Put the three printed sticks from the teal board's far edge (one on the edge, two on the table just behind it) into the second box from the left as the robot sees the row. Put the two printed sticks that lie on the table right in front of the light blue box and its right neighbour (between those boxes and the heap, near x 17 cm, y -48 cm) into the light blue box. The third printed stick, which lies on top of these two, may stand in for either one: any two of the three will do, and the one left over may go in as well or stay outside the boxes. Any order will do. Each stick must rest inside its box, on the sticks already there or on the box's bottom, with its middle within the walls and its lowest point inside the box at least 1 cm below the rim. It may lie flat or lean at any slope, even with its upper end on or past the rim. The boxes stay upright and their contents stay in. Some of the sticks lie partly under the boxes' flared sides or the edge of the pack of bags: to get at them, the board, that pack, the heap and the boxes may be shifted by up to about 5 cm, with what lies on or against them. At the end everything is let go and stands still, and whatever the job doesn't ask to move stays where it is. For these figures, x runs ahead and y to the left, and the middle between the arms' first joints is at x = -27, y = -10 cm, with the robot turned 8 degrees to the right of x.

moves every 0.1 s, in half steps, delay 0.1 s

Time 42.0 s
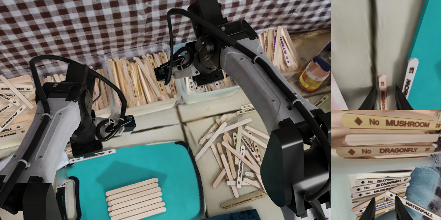C564 R524670361487593535471463588026 L459689316499600499530500404026

R498436485497498495500 L502508499499500498495
R498452487 L500508500498500499494
R512474487501500496500 L500508500500500500494
R533506472493500494500 L500508500500500500494
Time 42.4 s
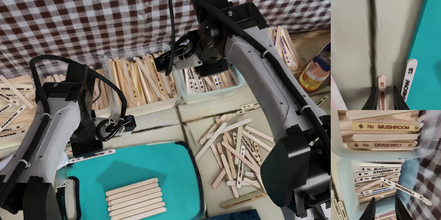C564 R524661360487593535471463588026 L459689316500600499530499405018

R560512459488502492500 L499508498500500500494
R577506458490502493500 L497508497499500502494
R582504464492502493500 L497508497498500501495
R580508461489500495500 L504506499499500502495
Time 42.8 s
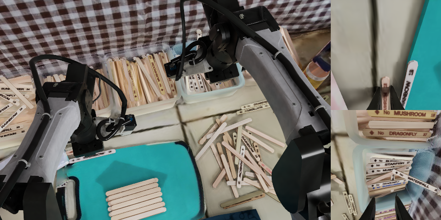C564 R534662355491595530474469591026 L460689316500600500530499405011

R575514458485498494500 L514504502499500502495
R569516456485496494500 L520502504501500504495
R565522448479496492500 L529496509503500505495
R561522441477496493500 L540488512505502504507
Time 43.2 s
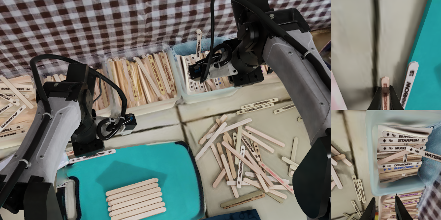C564 R546663351493597525476474593026 L461689317500600500531500405010

R542546442471494491500 L534474512509502505500
R525570443465494490500 L522460511513502506500
R512568453469492491500 L507458511515502506500
R508592461469494491500 L499432512521500508500
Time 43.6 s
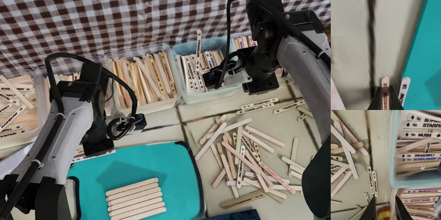C564 R552666345496599515476485596026 L466689317499600500531501405010

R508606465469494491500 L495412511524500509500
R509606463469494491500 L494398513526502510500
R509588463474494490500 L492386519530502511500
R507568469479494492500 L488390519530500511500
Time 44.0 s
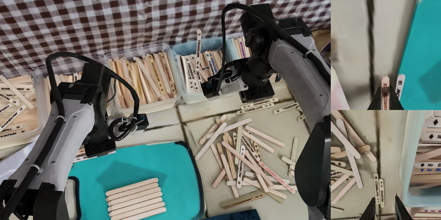C564 R552676343497600505475494597026 L467684317499600505530505405008

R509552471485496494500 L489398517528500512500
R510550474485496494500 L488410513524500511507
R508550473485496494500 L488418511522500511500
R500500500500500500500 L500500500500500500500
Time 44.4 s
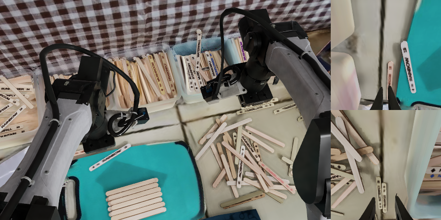C564 R552677343497600504475495597026 L467678318497599510530511405005

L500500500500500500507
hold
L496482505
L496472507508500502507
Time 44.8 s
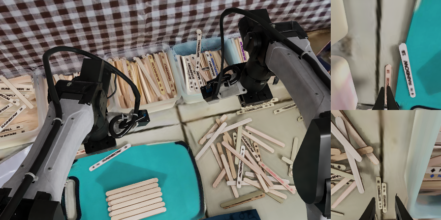C564 R552677343497600504475495597026 L467681318498600507530508405002

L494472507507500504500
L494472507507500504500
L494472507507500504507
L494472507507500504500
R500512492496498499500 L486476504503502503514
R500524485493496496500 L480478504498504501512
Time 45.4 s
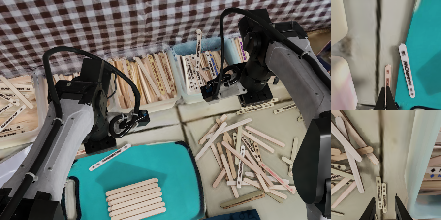C564 R552677343497600504475495597026 L467681317499600507530507405006

R500532479491496495500 L477482506496506501515
R501542475487494494500 L475490513496508501508
R502548471485494494500 L475508507494506500508
R503552470485494494500 L480520504494506500500
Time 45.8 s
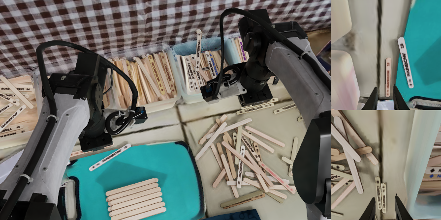C564 R552678343497600505475495597026 L465678317498600504529505404022

R503556470485494494500 L486520504496506501500
R502556471485494494500 L490516505498506499500
R504552474485496494500 L492516506
R504552474487496494500 L492518506
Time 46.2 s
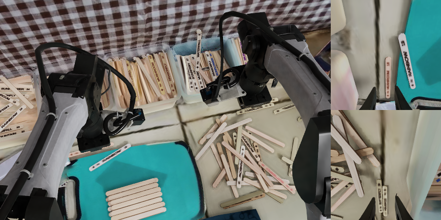C564 R552680343498600503475496597026 L464679317498600503528503404024

R504554474487496494500 L491524503
R502554473487496494500 L491530502
R502554473487496494500 L492534500
R504556472487496494500 L491538495494502500500
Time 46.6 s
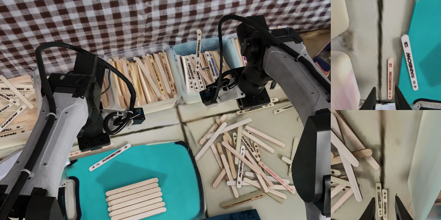C564 R552682343497600504475495597026 L464680318498600505528505404024

R502558471487496494500 L490542491494502500500
R502558471485496494500 L490544491494502500500
R502554471485496494500 L490536491494502500500
R502548471487496494500 L490530491494502500500
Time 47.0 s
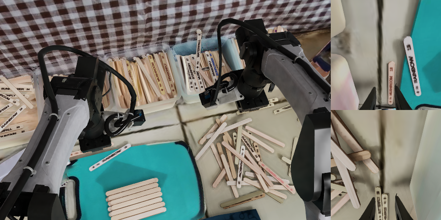C564 R552685343498600503475496597026 L464683318498600504528505404024

R504540474487496494500 L492526493494502500500
R502538471487496494500 L492526491494502500500
R504536474487496494500 L492524493494502500500
R502536473487496494500 L490522493
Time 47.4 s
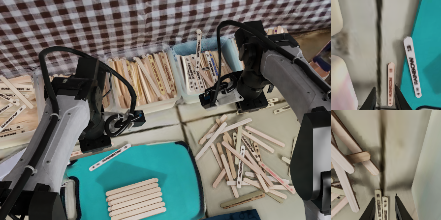C564 R552686342498600503475497597026 L464684318498600504528504404024

R503532476489496495500 L492520493
R501520484493496496500 L495512496
R500508492 L499506498
R500508492
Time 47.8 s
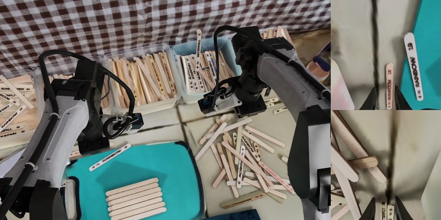C564 R552689341500600500473500596026 L463686317498600502527502404024

R500508492
R502508492
R500508492
R500510492
R500508492
R500508492
R500508492
R500508492
R500508494498500499495 L502498501499500498500
R500508494498500499495 L502498499
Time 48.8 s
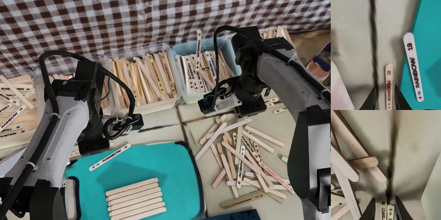C564 R552689341500600500473500596024 L463686317498600501527502404024

R500508492496500499494 L502498499497500497500
R500508492496500499494
R504508493496500499494 L501498502
R508508494496500499494 L500496506
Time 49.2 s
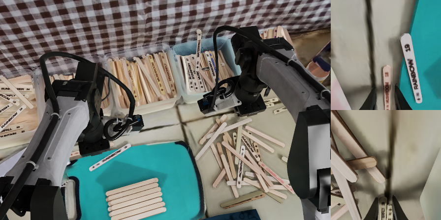C564 R552689341500600501473499596016 L464687316499600499527500404024

R514506496 L500496508
R520506497 L500500506
R520506497 L500500506
R520506497 L501504504
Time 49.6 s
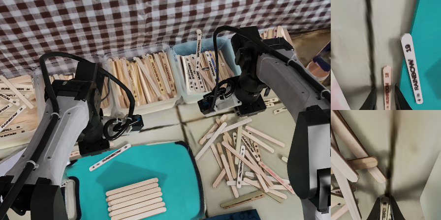C564 R552689341500600501471499596013 L464687317499600499527500404024

R519506499 L501506502
R519506499 L499510502
R519508499 L499514502
R519508499 L500514500
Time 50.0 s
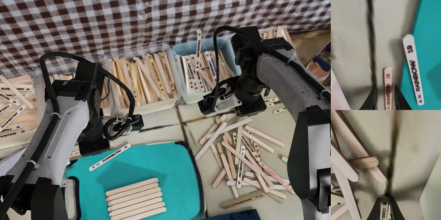C564 R552689341500600501470499596013 L464688317499600501527501404024

R519508499 L499514496
R519508499 L500512494
R519508499 L499508496
R517508499 L500508494
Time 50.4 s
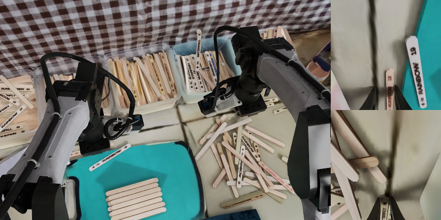C564 R552689341500600500470500596012 L464688318499600501527501404024

R517508499 L500508494
R517508499 L500508494
R517506499 L500508494
R517506499 L500508494
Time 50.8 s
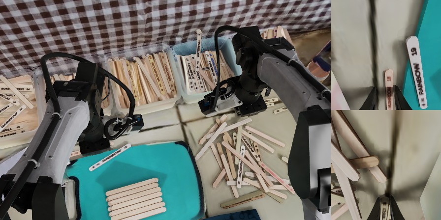C564 R552689341499600500471499596012 L464689318499600501527501404024

R517506499 L500506494
R517508499 L500506494
R517506499 L500506494
R517506499 L500506494
R517508499 L500506494
R523506501 L500506494
R529506502 L500506494
R530506503 L499508496496500499495
R527506506 L501508498494500498495
R521506506 L500508500496500501494
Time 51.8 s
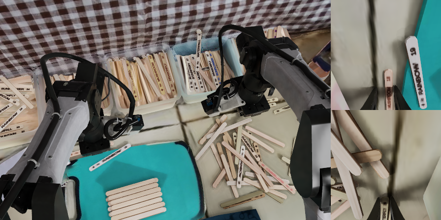C564 R554689341498600499471500596012 L464689317500600500527500404020

R519508506 L499506502498500501494
R515508506501504498495 L498506506499500502494
R509510505499504496495 L499506504498500501494
R509510505499504496495 L499506504498500501495
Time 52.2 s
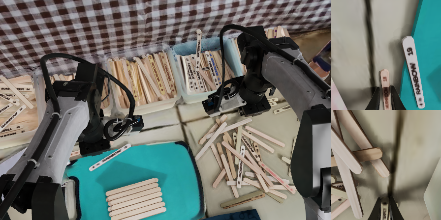C564 R554689341498600499471500596011 L464689317500600499527499404012

R509510505499504496495 L498506506499500502495
R509510505499504496495 L499492504499500502495
R509510505499502496507 L499480504499500502495
R509494505 L498462506504500501495
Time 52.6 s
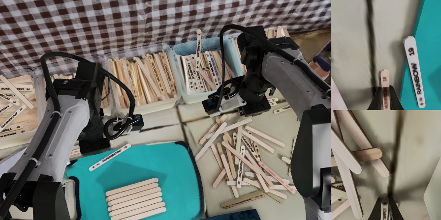C564 R554689341498600499471500596011 L464689317500600498527498404010

R509478505 L497446510510500503507
R508458507505504497500 L497428512515500505500
R503438518512504501500 L497410518522500504500
R500412527525504505500 L496390520531500507500
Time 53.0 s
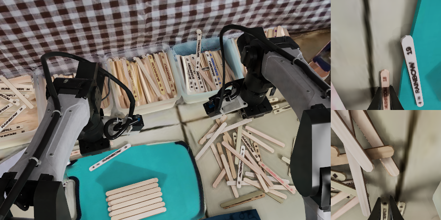C564 R556689338501600494471506595011 L464688317500600497527497404010

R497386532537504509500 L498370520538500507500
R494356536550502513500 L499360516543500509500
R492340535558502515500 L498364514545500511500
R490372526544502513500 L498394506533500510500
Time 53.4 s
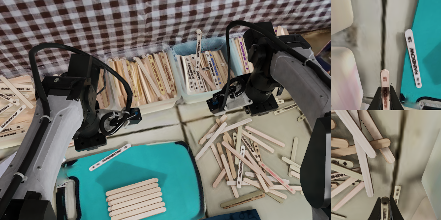C564 R556678340498600509472491595011 L462675319497599513527513405007

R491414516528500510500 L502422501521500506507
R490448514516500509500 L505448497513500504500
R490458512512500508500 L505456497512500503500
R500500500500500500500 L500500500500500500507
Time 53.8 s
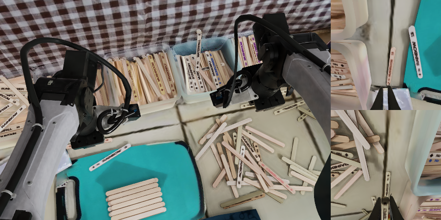C564 R556672340497599515472485595011 L462672319494598517526518405005

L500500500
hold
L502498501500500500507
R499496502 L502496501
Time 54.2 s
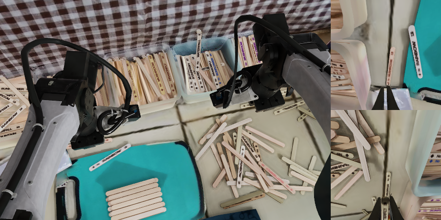C564 R556673340497599515472485595011 L462672319494598517526517405001

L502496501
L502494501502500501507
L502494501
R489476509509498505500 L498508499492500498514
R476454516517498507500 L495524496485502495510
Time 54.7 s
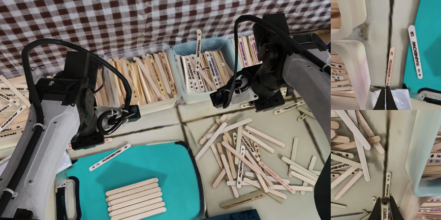C564 R556673340497599515472485595011 L462672319494599516526517405006

R450450527522496509500 L496534501481502494512
R429446535526496512500 L495536503482502490506
R434450526520496510500 L496516507490502491500
R425452528518498510500 L495506509494502492505
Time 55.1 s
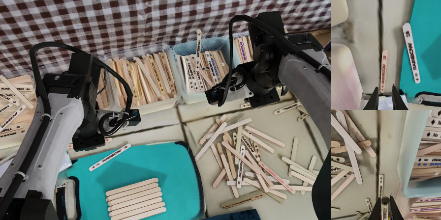C564 R550672343495598520470479593011 L461680318495600503526504403018

R420450539520500510500 L500502508496502493505
R407450552522500511500 L500508508496502493500
R401460554520502510500 L499512504496500493500
R404476551516502509500 L496512505495500494500
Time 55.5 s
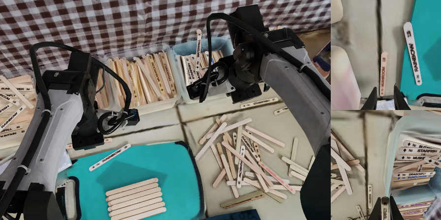C564 R538667347491596527468472590011 L461681318497600500525501403022

R413480547513504506500 L498508506497500495500
R423478550513504506500 L498506506
R429476550513504506500 L498506506
R449500545513504506500 L498502506
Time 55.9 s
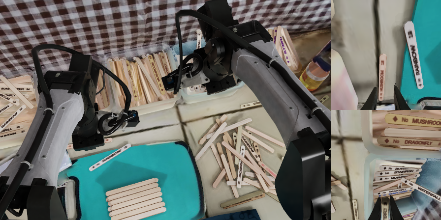C564 R526667354489595531468468589011 L461683318497600498525499403022

R465524542512504503500 L499502504
R477546535510504503500 L499502504
R482560526508504502500 L499502504
R486548511 L499502504
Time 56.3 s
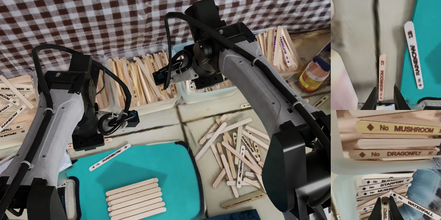C564 R523673360488592537469461587011 L461683318497600498525499403022

R490536499 L499502504
R488514499498502501516 L499500504
R487502502501502502516 L499498504
R487494502501502502509 L501496504
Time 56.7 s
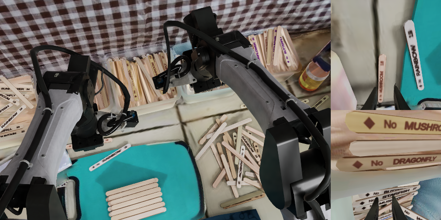C564 R523678360489593535469463588026 L461684318499600498525498403022

R487490500 L501496504
R488462499
R489436495499502502500
R487402500
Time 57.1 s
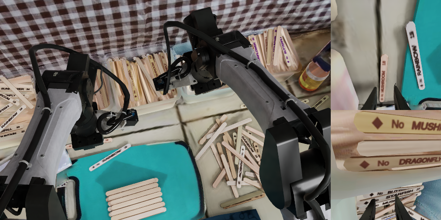C564 R524678357491595530468469590026 L461683318499600498525499403022

R485380510511502505500
R485396508513502506500
R488400499515502506500
R493402481513502506500
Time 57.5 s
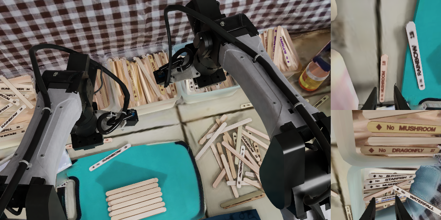C564 R524669356491595529468470590026 L461683318499600498525499403022

R499390460515502506507
R506388443515502506507
R502412452513502506500
R502432451511502505509
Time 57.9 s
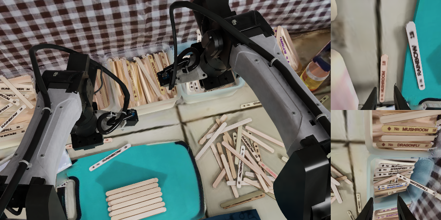C564 R527657348490595531469468589032 L461683318499600498525499403022

R507448440507502504509
R510450432507502504500
R506444443511502505510
R502448452513502506509
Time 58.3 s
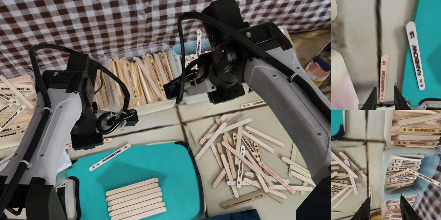C564 R530654338491595530469468590046 L461683318499600498525499403022

R499458460509502505500
R500466466507502504500
R498468472509502505500
R497470476509500505500
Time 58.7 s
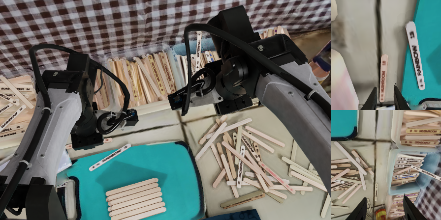C564 R532652332490595530469468590050 L461683318499600498525499403022

R496466480509500505500
R494466484509500505500
R494468484509500505500
R495468482509500505500
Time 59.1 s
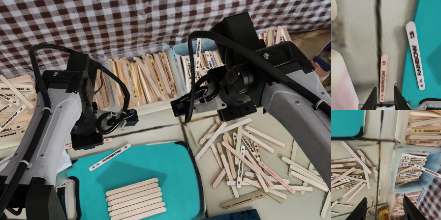C564 R533651329490595530469468590050 L461683318499600498525499403022

R493470488509500505500
R490470493509500505500
R488472499509500505500
R488472499509500505500
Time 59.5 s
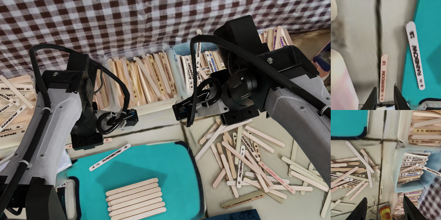C564 R534651328490595531469468590050 L461683318499600498525499403022

R488472499509500505500
R488472499509500505500
R492476500507502504500
R496486499
R498496499
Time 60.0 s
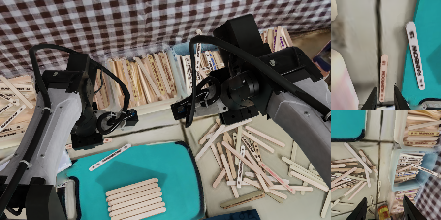C564 R533648327489593534470464588050 L461683318499600498525499403022

hold
hold
hold
hold
